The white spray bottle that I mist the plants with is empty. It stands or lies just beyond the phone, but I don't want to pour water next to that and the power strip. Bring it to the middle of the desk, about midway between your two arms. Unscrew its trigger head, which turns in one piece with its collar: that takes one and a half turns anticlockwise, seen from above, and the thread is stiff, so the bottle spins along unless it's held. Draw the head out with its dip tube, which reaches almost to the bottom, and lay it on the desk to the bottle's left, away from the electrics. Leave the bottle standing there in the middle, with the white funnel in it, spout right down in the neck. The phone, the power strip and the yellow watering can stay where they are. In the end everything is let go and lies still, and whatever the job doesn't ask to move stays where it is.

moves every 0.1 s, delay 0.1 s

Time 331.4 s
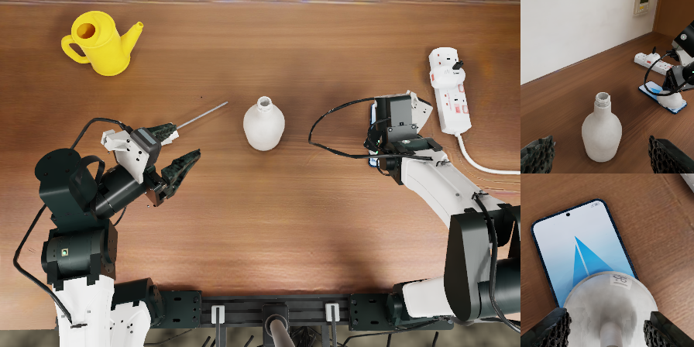C572 R569718341528582550588499452042 L466660314570521568570499429055

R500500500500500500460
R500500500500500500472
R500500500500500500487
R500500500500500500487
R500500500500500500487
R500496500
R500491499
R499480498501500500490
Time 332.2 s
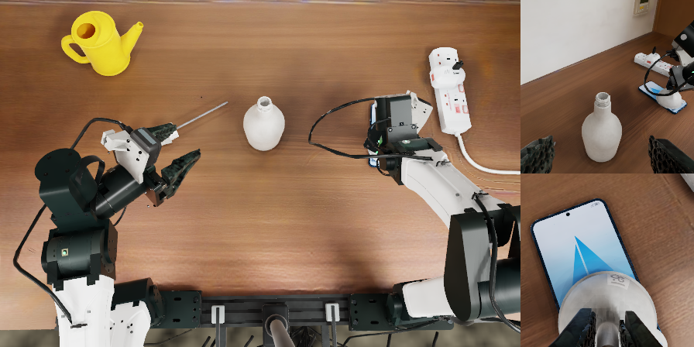C572 R569718340528582550588499452013 L466660314570521568570499429055

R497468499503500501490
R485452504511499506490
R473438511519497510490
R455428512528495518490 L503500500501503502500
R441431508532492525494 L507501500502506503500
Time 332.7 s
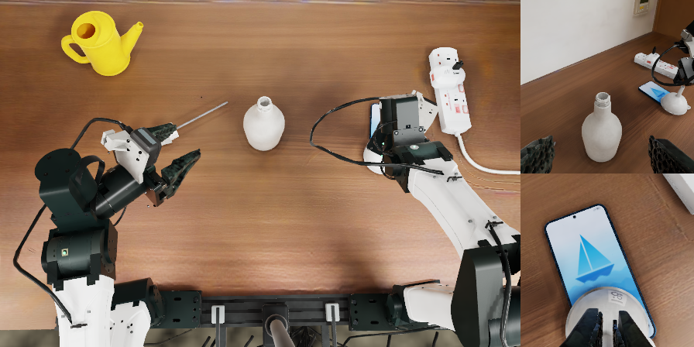C572 R565704338522578559589508455000 L467660314570521568570499428055

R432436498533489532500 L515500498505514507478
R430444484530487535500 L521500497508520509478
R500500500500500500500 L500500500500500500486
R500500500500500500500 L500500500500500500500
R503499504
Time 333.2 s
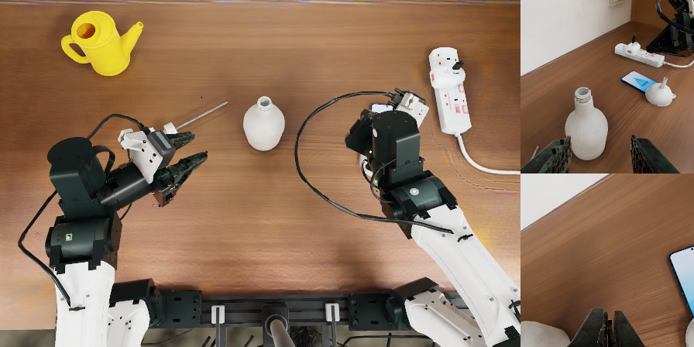C572 R551693339502562578588537469000 L471662312577523560561503421033

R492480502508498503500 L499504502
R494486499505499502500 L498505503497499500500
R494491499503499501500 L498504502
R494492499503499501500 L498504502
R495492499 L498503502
